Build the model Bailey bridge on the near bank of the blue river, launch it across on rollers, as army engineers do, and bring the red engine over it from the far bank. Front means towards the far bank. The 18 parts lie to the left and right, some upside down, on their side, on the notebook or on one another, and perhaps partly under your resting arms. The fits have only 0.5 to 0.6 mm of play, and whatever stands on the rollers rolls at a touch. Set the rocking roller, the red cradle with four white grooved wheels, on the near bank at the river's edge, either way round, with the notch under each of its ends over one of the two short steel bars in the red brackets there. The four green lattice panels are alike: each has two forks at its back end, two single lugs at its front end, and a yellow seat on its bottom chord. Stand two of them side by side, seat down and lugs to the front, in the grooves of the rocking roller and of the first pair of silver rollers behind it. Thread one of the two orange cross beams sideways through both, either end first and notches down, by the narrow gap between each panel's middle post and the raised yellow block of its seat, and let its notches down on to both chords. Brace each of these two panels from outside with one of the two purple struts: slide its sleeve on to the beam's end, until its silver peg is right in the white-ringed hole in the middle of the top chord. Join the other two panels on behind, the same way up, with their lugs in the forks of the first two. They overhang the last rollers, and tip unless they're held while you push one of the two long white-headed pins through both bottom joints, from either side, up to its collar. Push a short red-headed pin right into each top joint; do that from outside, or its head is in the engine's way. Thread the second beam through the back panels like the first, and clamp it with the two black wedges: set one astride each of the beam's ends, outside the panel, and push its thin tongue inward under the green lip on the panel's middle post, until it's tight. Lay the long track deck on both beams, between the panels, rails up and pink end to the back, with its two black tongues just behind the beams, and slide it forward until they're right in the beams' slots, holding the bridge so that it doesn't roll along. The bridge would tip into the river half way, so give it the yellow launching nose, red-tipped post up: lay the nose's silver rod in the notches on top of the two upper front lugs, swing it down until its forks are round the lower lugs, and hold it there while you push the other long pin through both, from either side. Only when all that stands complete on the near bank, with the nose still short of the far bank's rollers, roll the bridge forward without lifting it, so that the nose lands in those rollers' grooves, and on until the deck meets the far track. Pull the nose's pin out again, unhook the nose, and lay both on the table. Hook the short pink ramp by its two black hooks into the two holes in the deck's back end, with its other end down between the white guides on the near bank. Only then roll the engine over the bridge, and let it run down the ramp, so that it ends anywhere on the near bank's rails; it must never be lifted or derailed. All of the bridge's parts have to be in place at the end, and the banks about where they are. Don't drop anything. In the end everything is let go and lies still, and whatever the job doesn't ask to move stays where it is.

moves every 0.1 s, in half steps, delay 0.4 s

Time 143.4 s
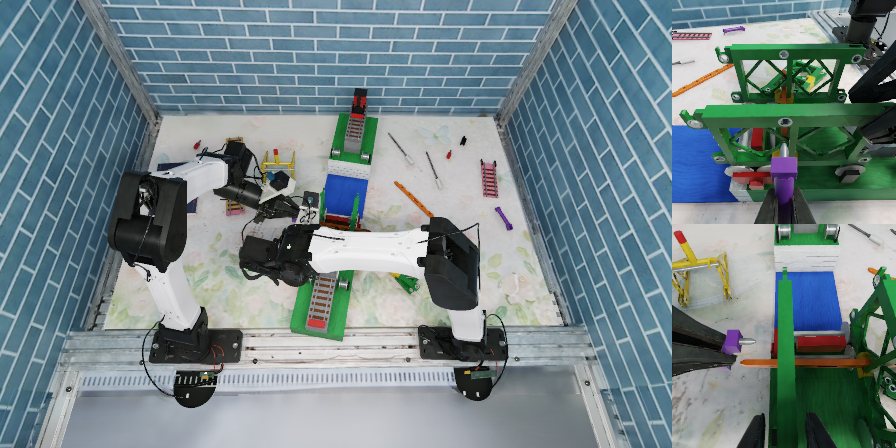C560 R493683349513563576598501483019 L485689363591538483482500402009

hold
hold
hold
hold
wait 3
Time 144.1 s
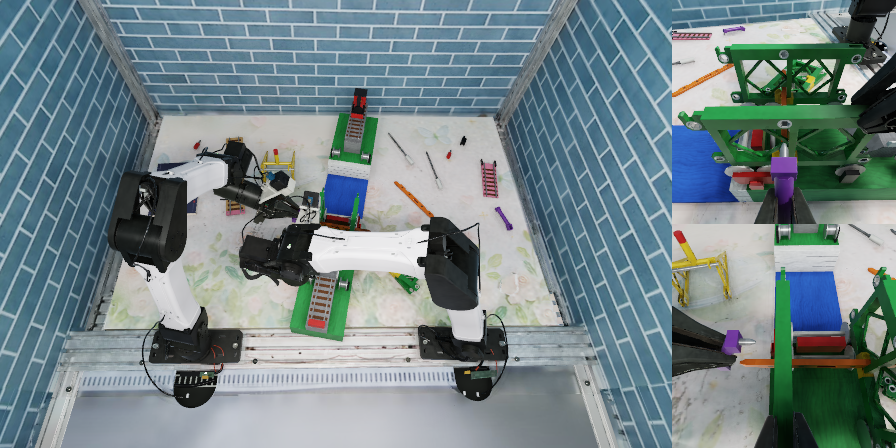C560 R493683349513563576599501483011 L485689363591538483482500402009

hold
hold
L506500500502498499492
L511498501
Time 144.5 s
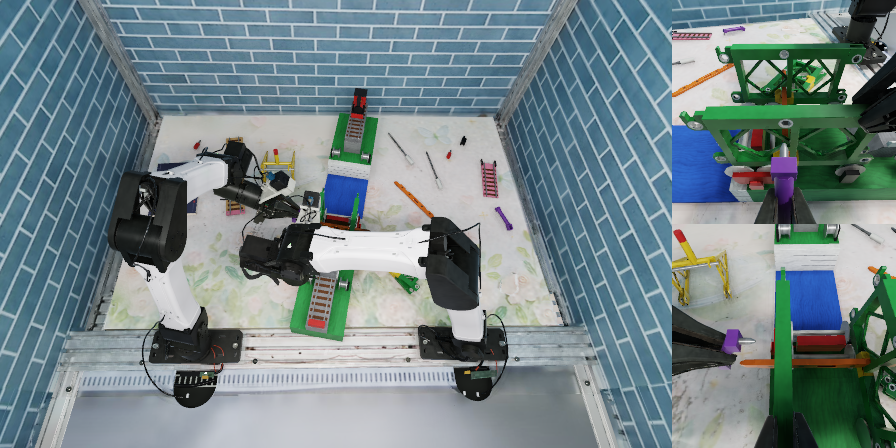C560 R493683348513564576599501483011 L485689363591538483482500402009

L513496502
L515490502
L518490500
L516490497
L514486498
L511482501506500498492
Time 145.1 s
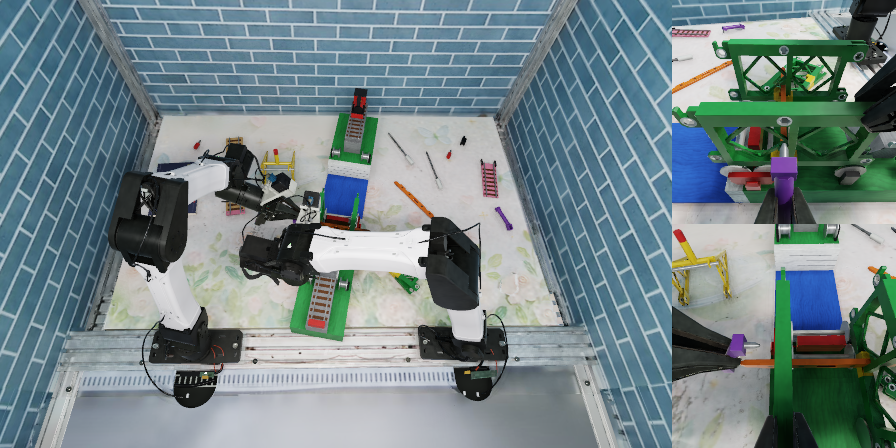C560 R493683348513564576599501483011 L485691362591538483482499402009

L511484501506500498492
L511484501506502498492
L510484499506502498492
L510484499506502498492
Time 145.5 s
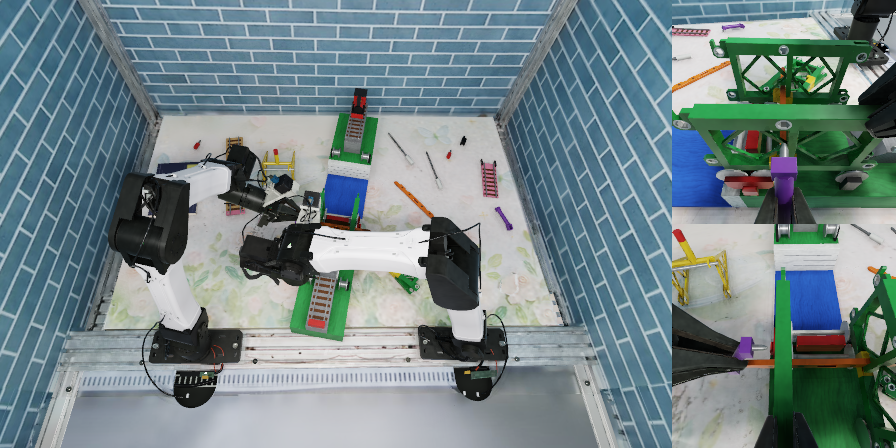C560 R493683348513564576599501483011 L487691362591538484483498401009

L510484499506502498492
L508486501506502498492
L507490499
L506494500
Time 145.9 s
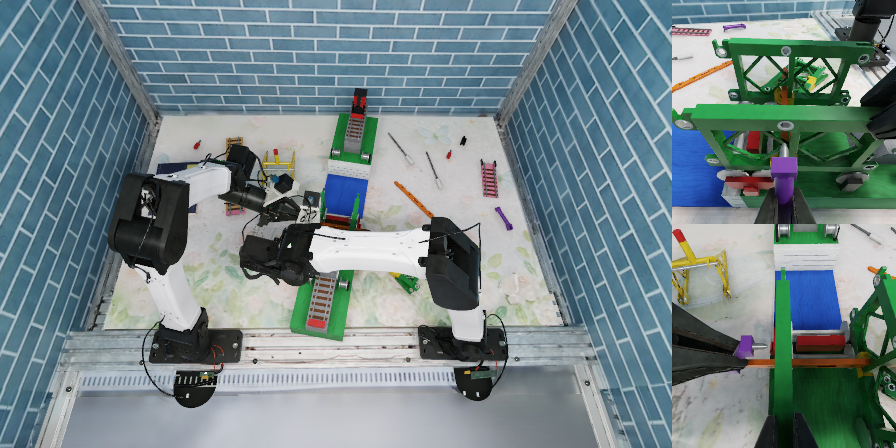C560 R493683348513564576598501483011 L487691362591538484484497401009

L501496502
L495498504
L495498504
L495498504
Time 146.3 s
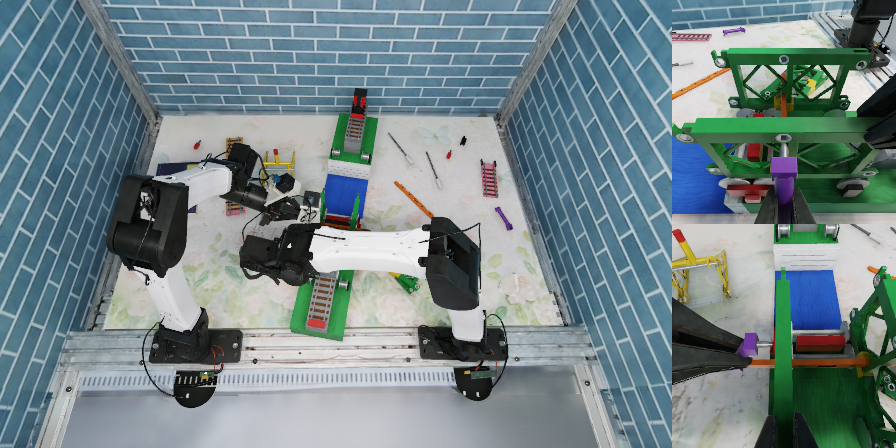C560 R493683348513564576598501483011 L488690361591538484482500402009

L495498504
L497498503
hold
L497498503
L495496504
L495496504
L498498504
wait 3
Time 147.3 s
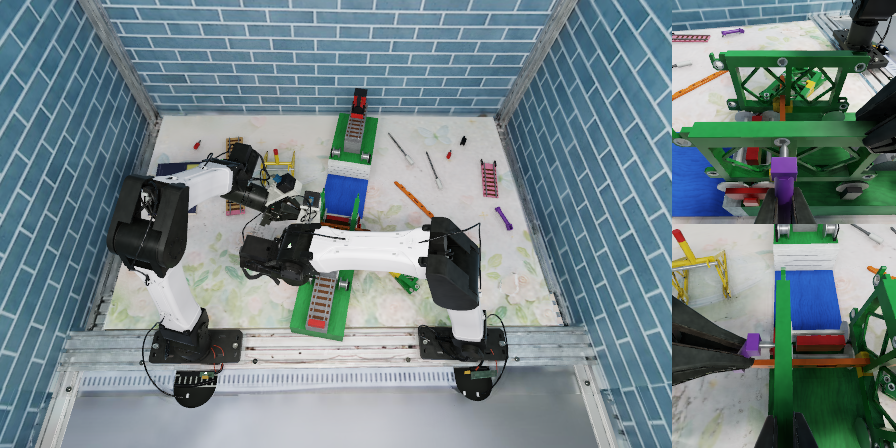C560 R493683348513564576598501483011 L488689361591538484482500402009

hold
hold
hold
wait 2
L500504500
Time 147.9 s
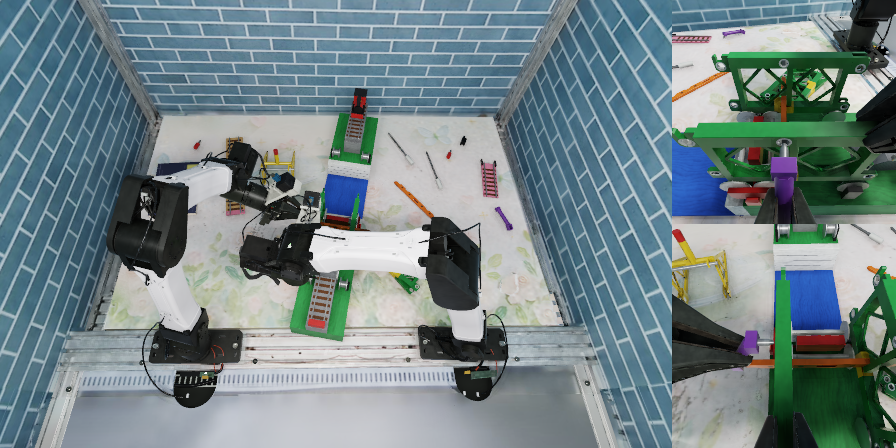C560 R493683348513564576598501483011 L488689362591537484482500402009

L502504499501500502492
L503506497
L503506497
L503506497
L502506496
L502506496
L502506496
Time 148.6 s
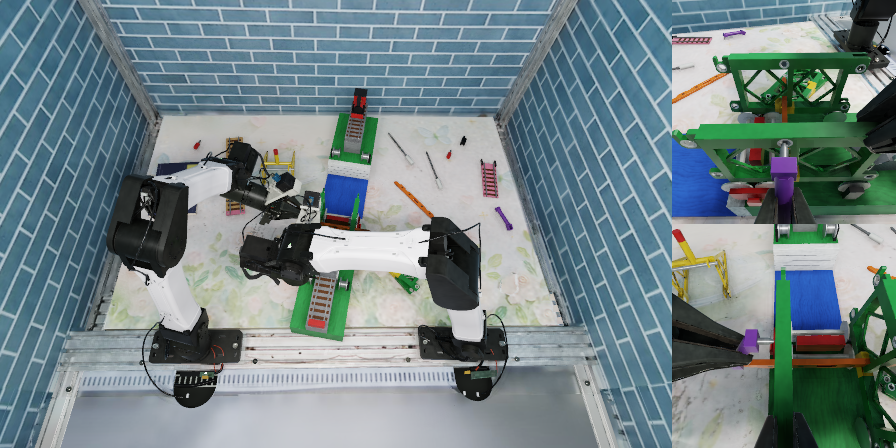C560 R493683348513564576598501483011 L488689362591537484482501402009

L500506494
L499504496
L499502496
hold
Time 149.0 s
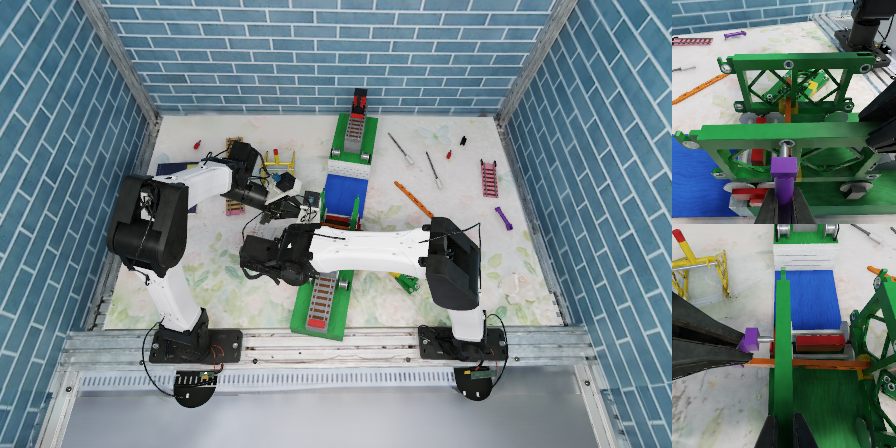C560 R493683348513564576598501483011 L488689362591537484482502402009

hold
hold
hold
hold
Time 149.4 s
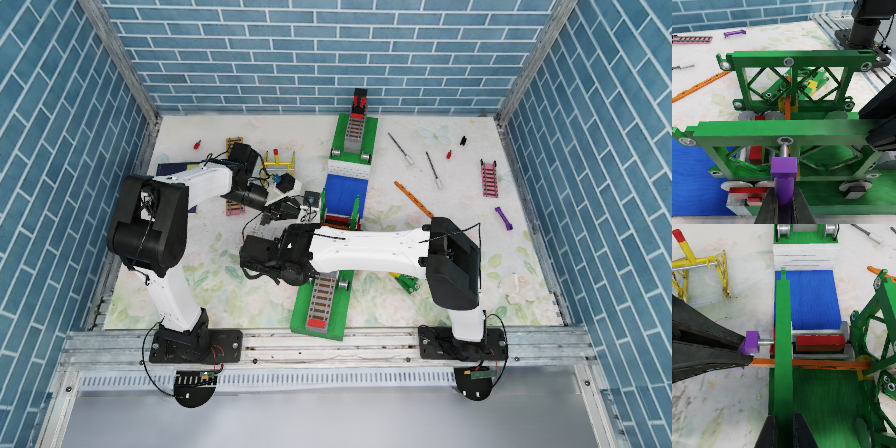C560 R493683348513564576598501483011 L488690362591537484483501402009

hold
hold
hold
hold
L503502500
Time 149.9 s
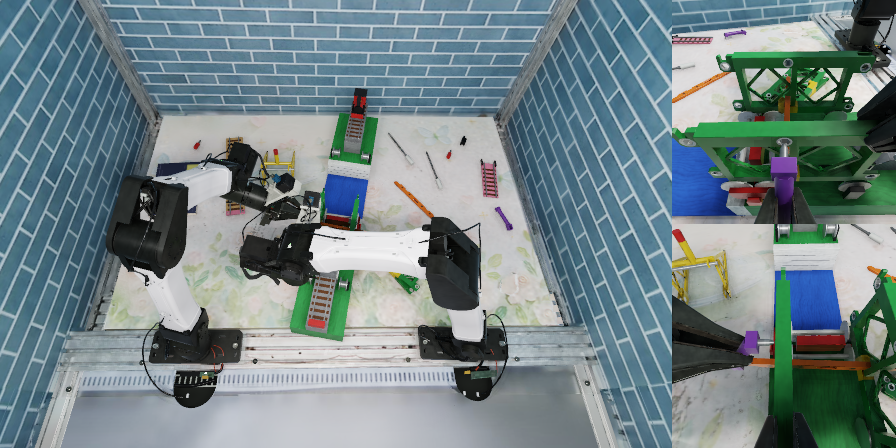C560 R493683348513564576598501483011 L488689362591537484483501402009

L506502500
L506502500
L507500502
L507500502
L507500502
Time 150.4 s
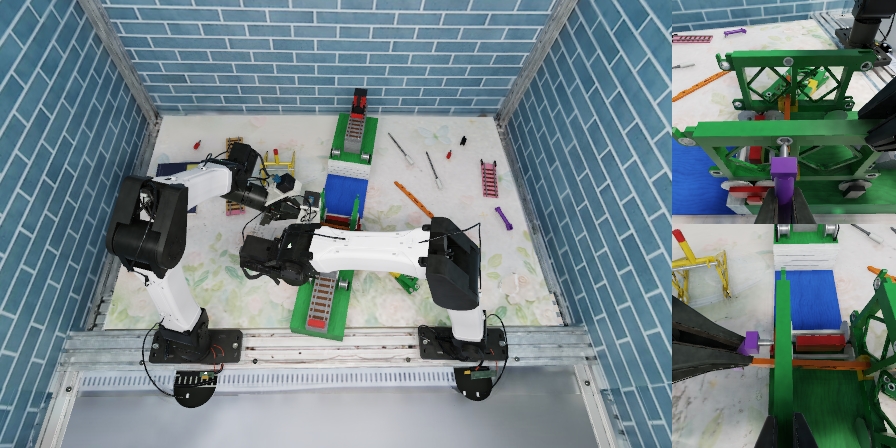C560 R493683348513564576598501483011 L488689362591538484483501402009

L507502499
L506502498498500501492
L504502499
hold
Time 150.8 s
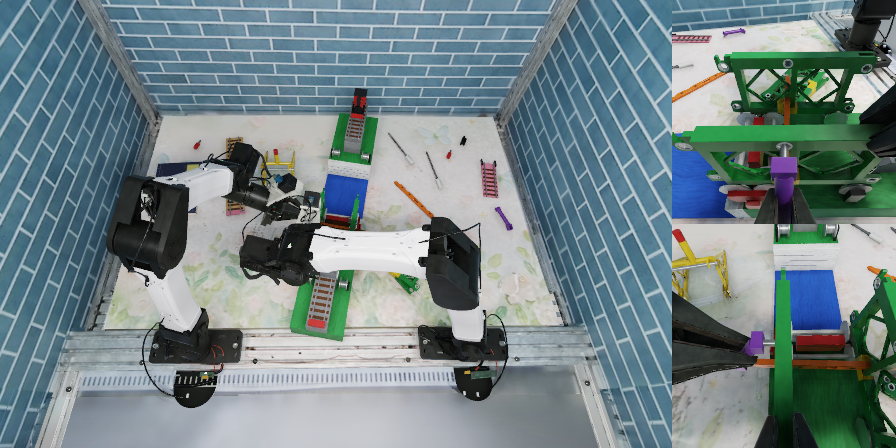C560 R493683348513564576598501483011 L489689362591538484483501402009

hold
hold
hold
hold
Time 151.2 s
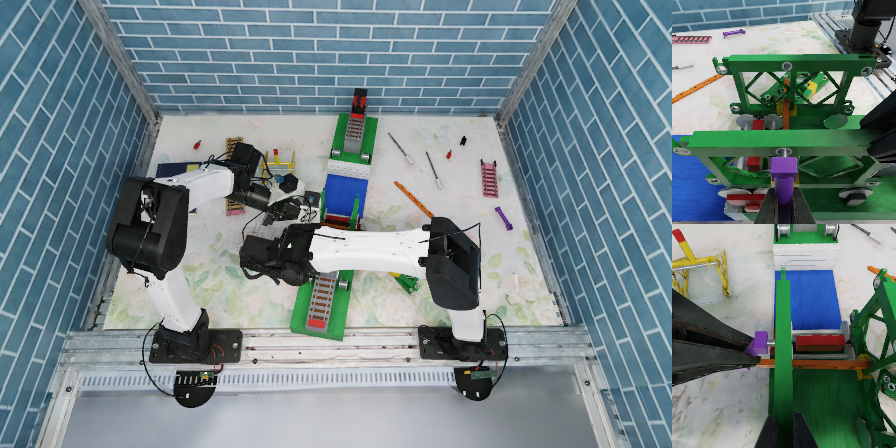C560 R493683348513564576598501483011 L490689361591538484483501402009

L504502502
L507502502
L507502502
L508500501
L508500501
L507500499
L506500500
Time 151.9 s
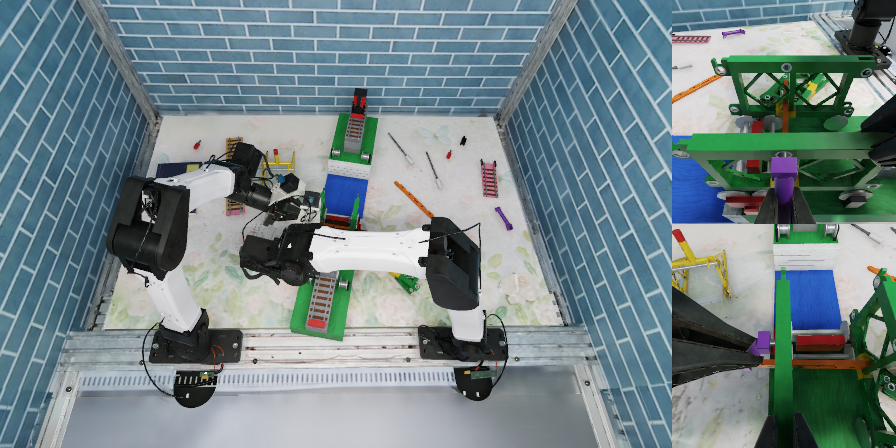C560 R493683348513564576598501483011 L490689361591538484483500402009

L504502499
L504502499
L504502499
L504502499
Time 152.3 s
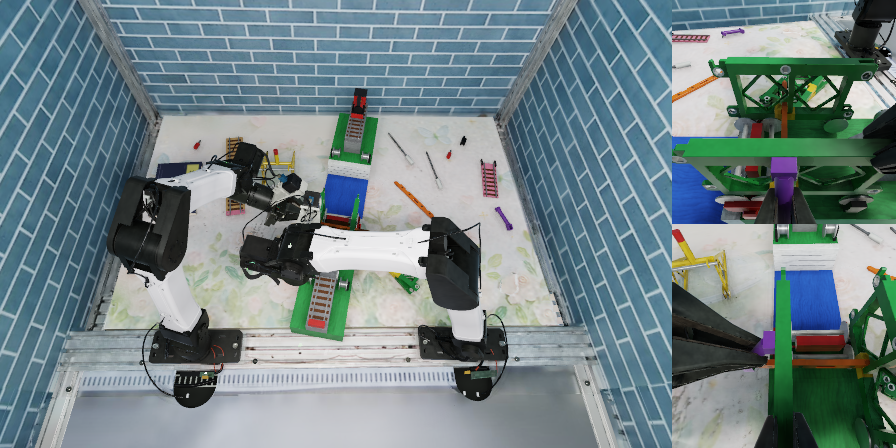C560 R493683348513564576598501483011 L491689361591538484483499401009

L504502499
L503502497
L503502497
L503502497
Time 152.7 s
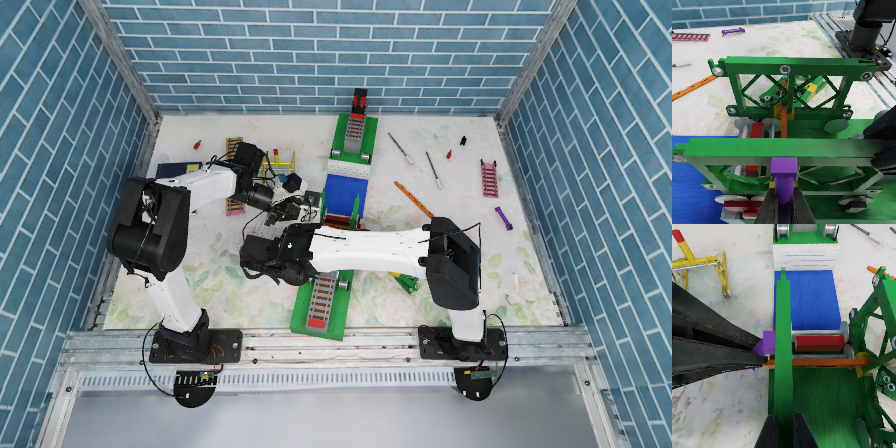C560 R494683349513564576598501482011 L491689361591539484483499401009

hold
hold
hold
hold
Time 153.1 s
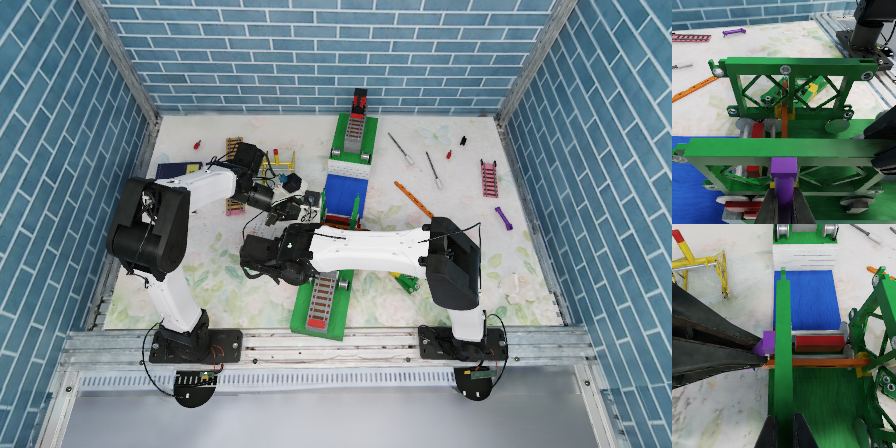C560 R494683349513564576598501482011 L491689361591538484483499401009

L500500500
L497500503500498500492
L495500504500498500520
L497500503500498500520
L495500504500498500516
L489498512
L485496516
L485496516
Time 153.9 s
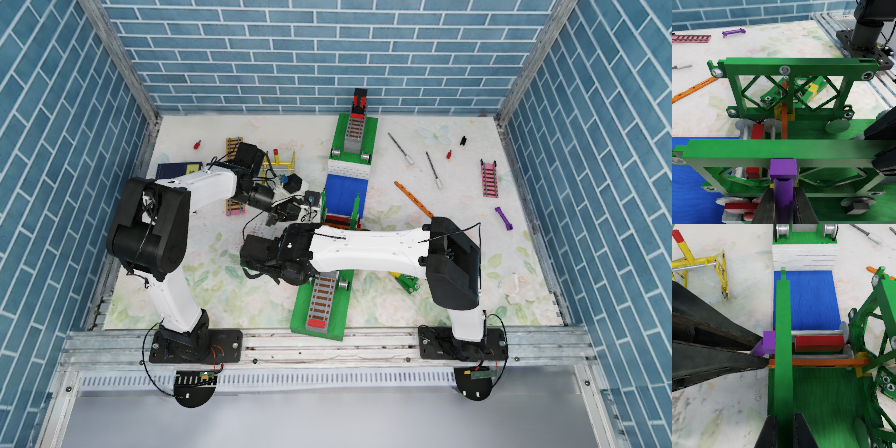C560 R494683349513564576598501482011 L492689361591539484482500402020

L489496512
L489496509
R498500501500500500518 L492496507
R498500501500500500518 L497496503
R500500500500500500515 L500496500
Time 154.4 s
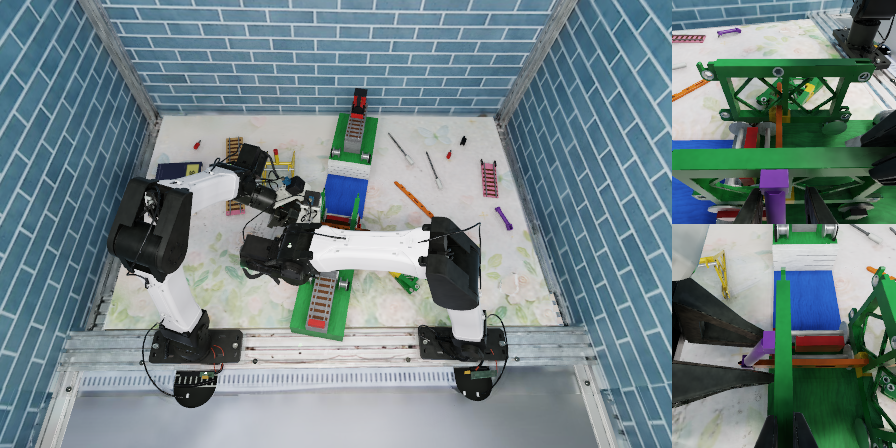C560 R494683349513564576598501482011 L493690360591539483482500402028

R504502499 L500496500
R504504499 L500496500
R506504500 L503496500
R506504500 L499496498499502498500
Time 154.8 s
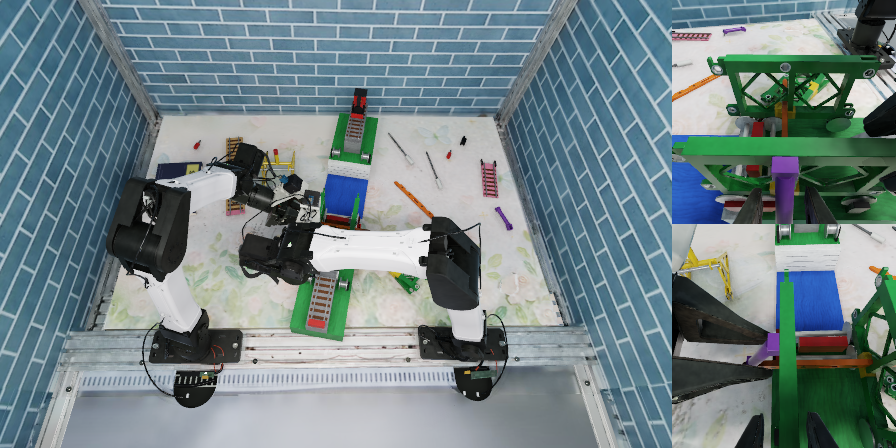C560 R493682349512564576598502482028 L492690361591539485484500401028

R504504499 L496494495
R504504499 L488490495
R504504499 L482486497499502498500
R506504498 L469478498497502497500
R506504495499498496500 L462472499497504497500
R506500492 L457470503500504497500
R508496491 L458472507502504496500
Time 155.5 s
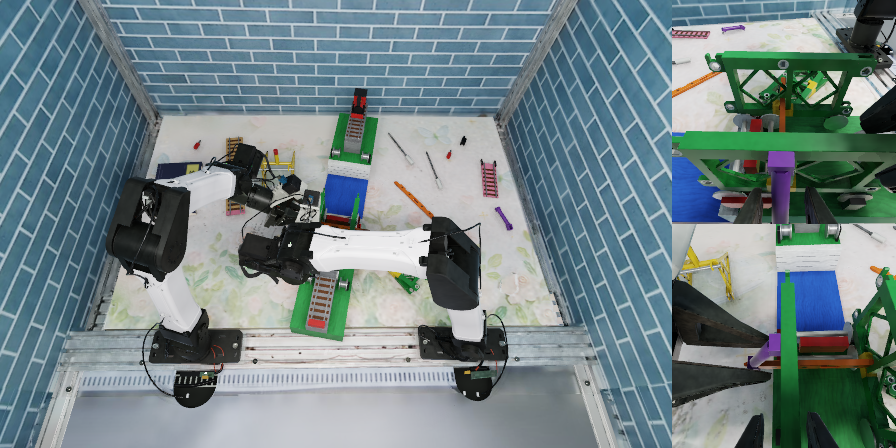C560 R493682349512564576598503482028 L490690361591539484484498401028

R509482486498500494500 L476486500
R507468481 L491498492495504497500
R505446472498500494500 L499506487492504497500
R504432465496502495500 L502506490492504497500
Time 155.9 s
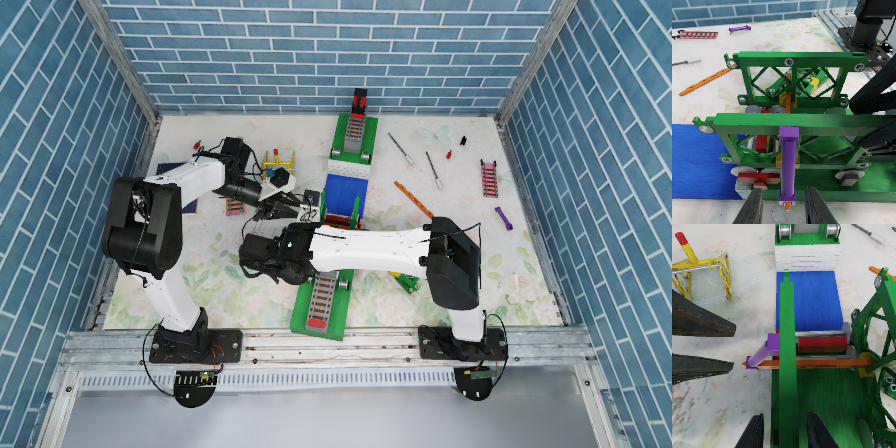C560 R493682349513564576598501483028 L484686363591540487485501401028

R503428473489504494505 L503506492492504497500
R505434485485504492505 L505506493492502497500
R521454511474504491500 L505504496495502497500
R538470528467502489500
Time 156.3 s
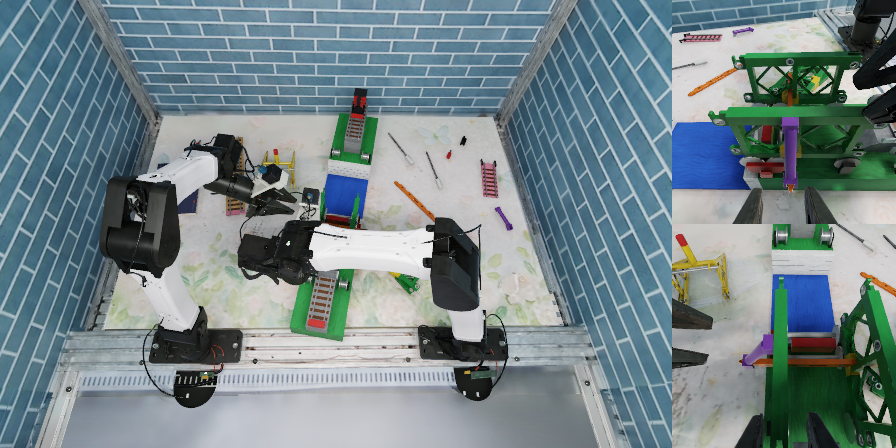C560 R494677347514564575599498483028 L481684364591540487485503401028

R563492538464500483500
R577502536464498481500
R576506524467492481500
R581502514471490482500
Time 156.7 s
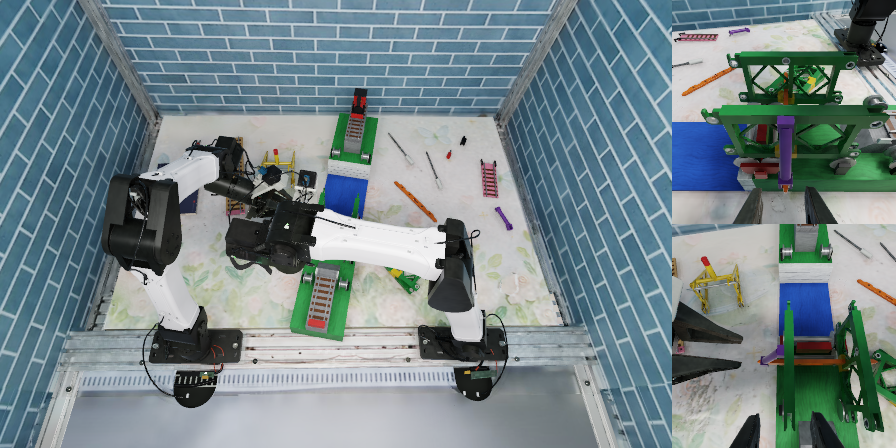C560 R493663346512568572599501483032 L481685363591539485484501401028

R586502513473490484500
R587506512471490482500
R587510512471490482500
R586512510471490482500
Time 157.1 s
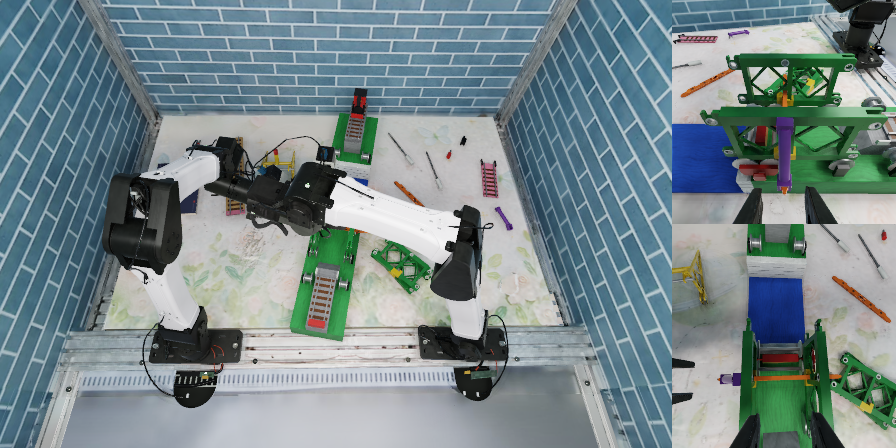C560 R504663354521577561598489481032 L481684363591538485484500401028

R586514507473490484500
R585512506471490485500
R585514503471488485500
R582514503471488488500
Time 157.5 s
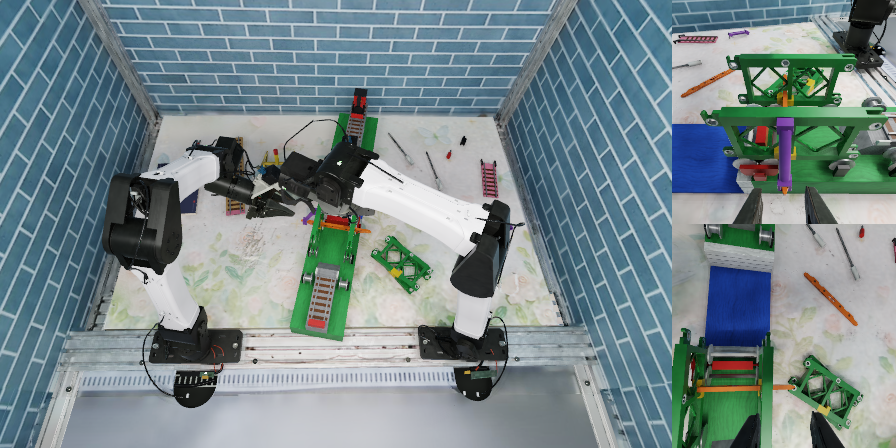C560 R519663358527581552596477485032 L481684363591538485484500401028

R582518500470488489500
R582518500469488492500
R579518500469488492500
R578520501469488495500
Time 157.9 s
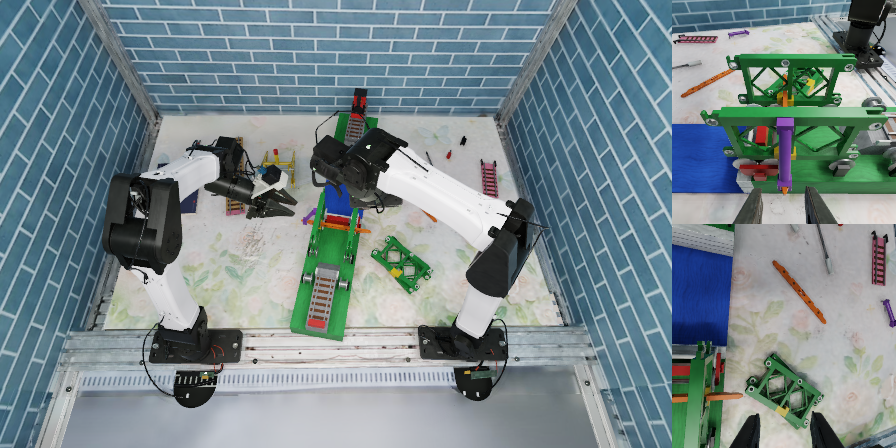C560 R534665361534584541594467490032 L481684363591538485484500401028

R576522502469488498500
R572524501470488499500
R569526506473486505500
R566526514477486510500
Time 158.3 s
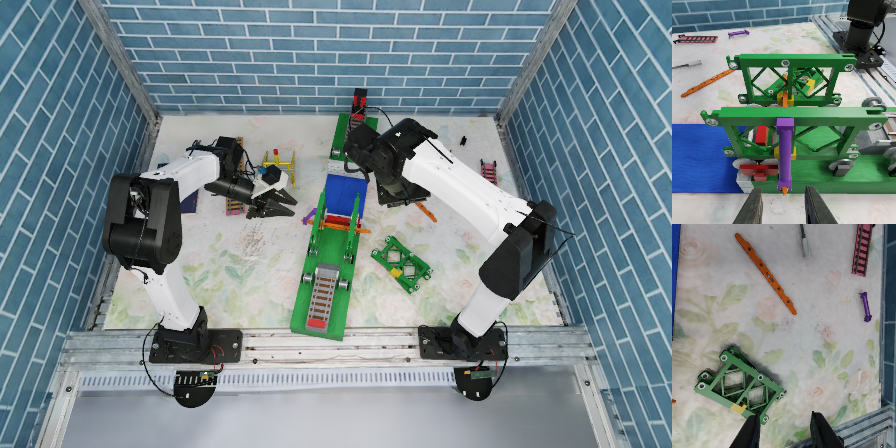C560 R549667362539587530591460497032 L481684363591538485484500401028

R565528520478486511500
R564530524481486514500
R559532525482484516500
R559534528483484517500
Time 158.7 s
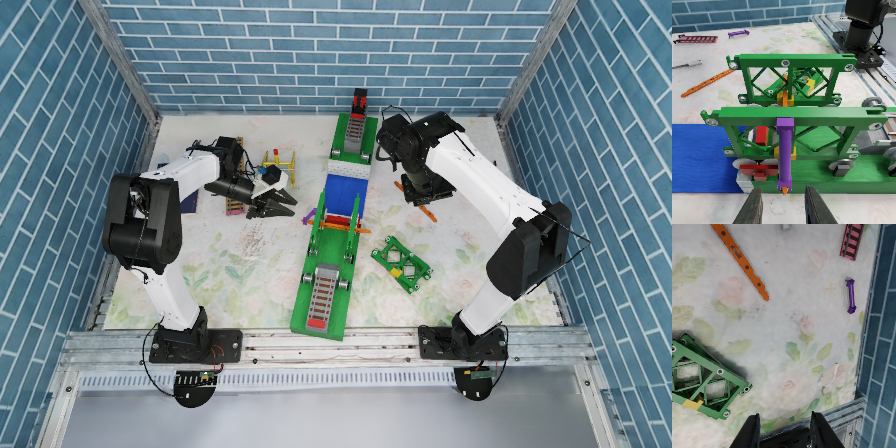C560 R563671363542589516590457505032 L481684363591538485484500401028

R559538531486484517500
R560542532485482519500
R560550535483482517500
R558554537483482520500
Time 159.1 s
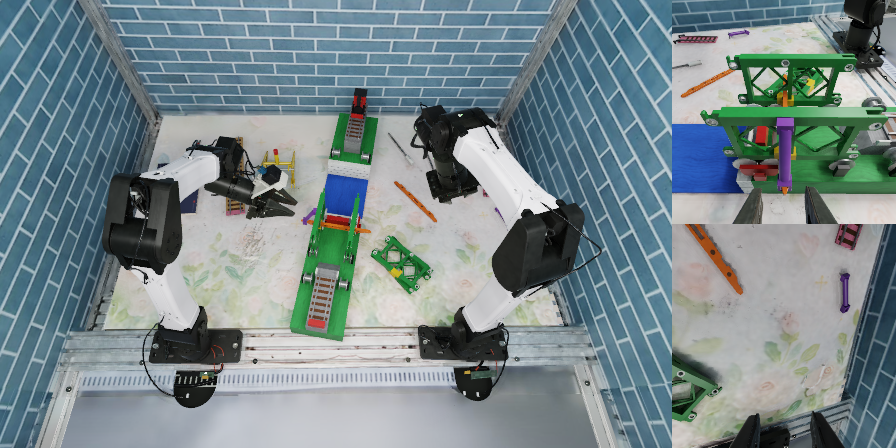C560 R577675366538592507591461511032 L481684363591538485484500401028

R558554539486482520500
R557550541490484522500
R557548543493484522500
R558546548496484522500
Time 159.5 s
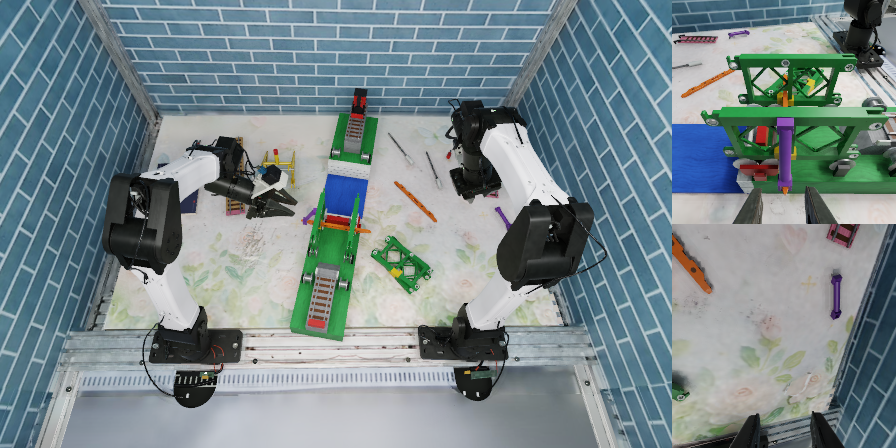C560 R590679369533594501593467517032 L481684363591538485484500401028

R558546548498482523500
R558550548500484524500
R556554546501484526500
R554554546503484524500
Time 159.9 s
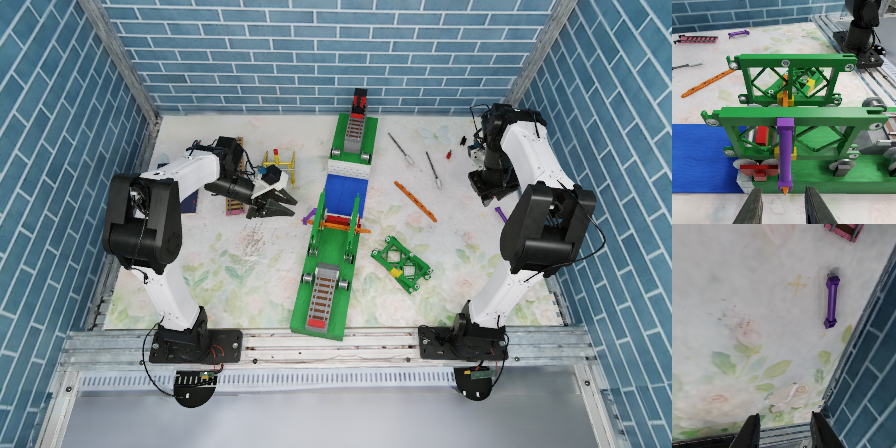C560 R603687372526596493594476523032 L481684363591538485484500401028

R545554543504484523500
R534550539506486522500
R526544536507488520500
R518538532507490518500
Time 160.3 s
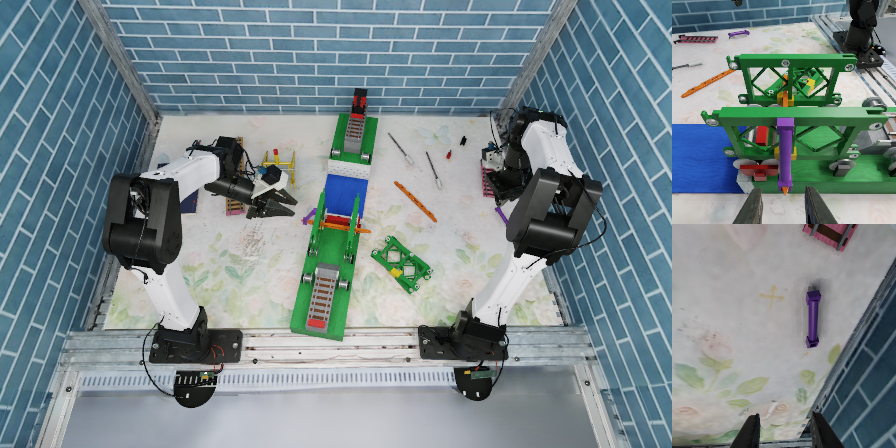C560 R615694376518598491595485528032 L481684363591538485483500401028

R512534529509492516500
R507532526508494515500
R503530524508496515500
R501528523506496513500
